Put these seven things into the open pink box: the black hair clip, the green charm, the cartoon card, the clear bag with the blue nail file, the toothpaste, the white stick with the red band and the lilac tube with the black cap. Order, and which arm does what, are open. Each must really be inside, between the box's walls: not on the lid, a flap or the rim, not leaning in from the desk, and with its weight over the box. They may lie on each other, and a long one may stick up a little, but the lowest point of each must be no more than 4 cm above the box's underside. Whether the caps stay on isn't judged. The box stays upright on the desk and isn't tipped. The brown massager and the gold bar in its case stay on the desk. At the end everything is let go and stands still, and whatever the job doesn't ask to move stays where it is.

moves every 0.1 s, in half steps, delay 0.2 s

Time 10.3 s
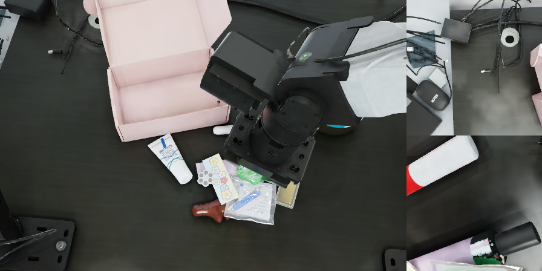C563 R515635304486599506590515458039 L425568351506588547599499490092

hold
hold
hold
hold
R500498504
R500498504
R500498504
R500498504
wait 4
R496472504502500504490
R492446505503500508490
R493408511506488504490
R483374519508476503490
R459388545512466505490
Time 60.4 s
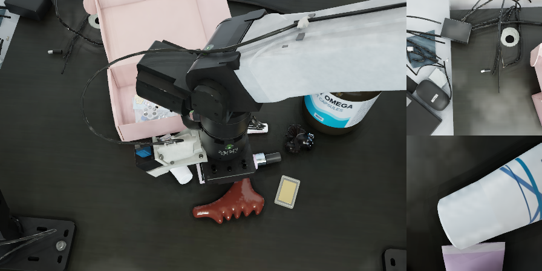C563 R504639307500600500484500599029 L425568351506588547599499490092

R504506500500500496471
R504506500
R504506500
R504506500
R504506500
R504506500
R504506500
R504506500
R504506500
R494476504502500502490
R487446509502502506490
R483402511501500508490
R471364518501498516490
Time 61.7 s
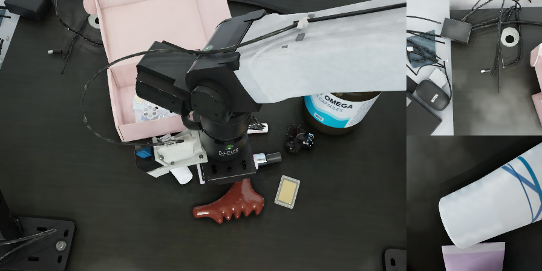C563 R505639307502600499484501599029 L425568351506588547599499490092

R445364546501498520490
R422374569500498526490
R415414582498496524490
R431462579495496514490
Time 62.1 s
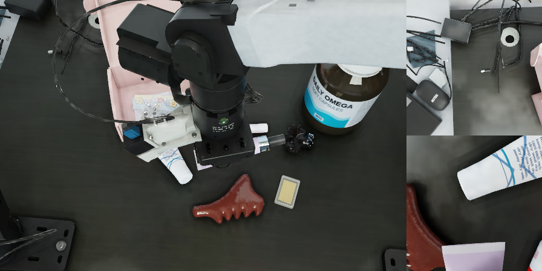C563 R502623309502600497483503599029 L425568351506588547599499490092

R438484570493496509490
R457482549495496510490
R453476551499496518490
R450470557501496522490
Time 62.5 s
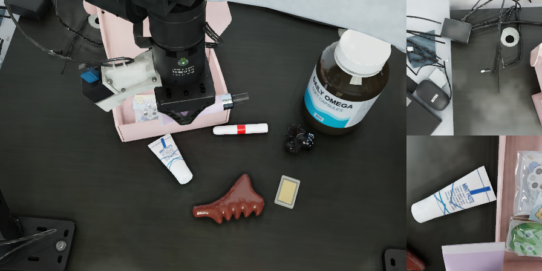C563 R490618320498600495482505598029 L425568351506588547599499490092

R450474557503496522490
R467488546503498520490
R476494534505498522490
R478512526501498516490
